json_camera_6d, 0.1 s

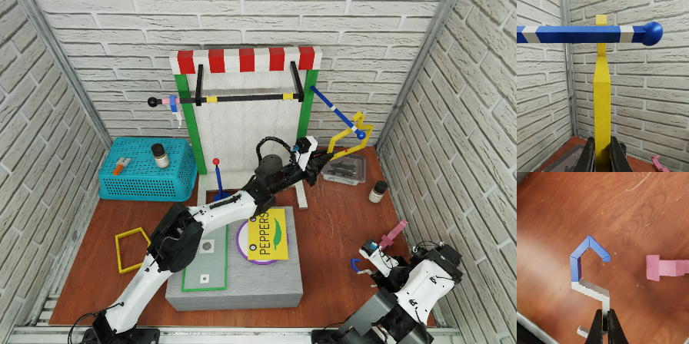R 329 291 802, -25 27 93, 76 -55 36, 5. L 196 -50 811, 88 -46 9, 43 71 -56, 12. Camera 903, 1 -62 -78
{"right": {"position": [0.329, 0.291, 0.802], "rotation": [-0.604, -0.794, 0.068, 0.758, -0.546, 0.358], "gripper": 0.005}, "left": {"position": [0.196, -0.050, 0.811], "rotation": [-0.200, -0.534, -0.821, 0.427, 0.707, -0.564], "gripper": 0.012}}

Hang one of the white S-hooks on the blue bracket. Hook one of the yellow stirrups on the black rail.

{"right": {"position": [0.311, 0.239, 0.799], "rotation": [-0.520, -0.851, -0.070, 0.801, -0.515, 0.306], "gripper": 0.000}, "left": {"position": [0.199, -0.055, 0.807], "rotation": [-0.210, -0.525, -0.825, 0.435, 0.705, -0.560], "gripper": 0.000}}
